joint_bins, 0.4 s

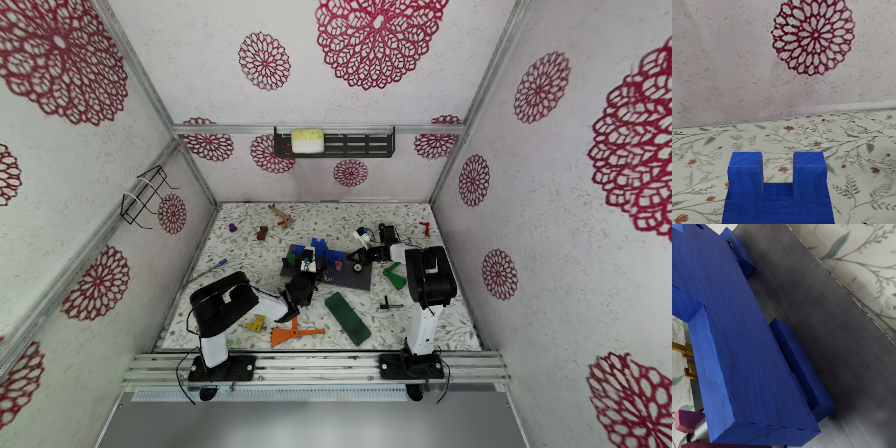R joints 6 112 61 -11 -57 -12, 377 -122 71, 16 86 -49, 62 -47 -63, 0. L joints -55 109 40 71 -46 0, 348 11 159, 98 -19 -1, -19 -98 -1, 61. Camera -118 -61 887, 64 -1 -77, -1 -100 0

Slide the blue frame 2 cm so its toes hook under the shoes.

128 128 128 128 128 128 0 128 128 128 128 128 128 177
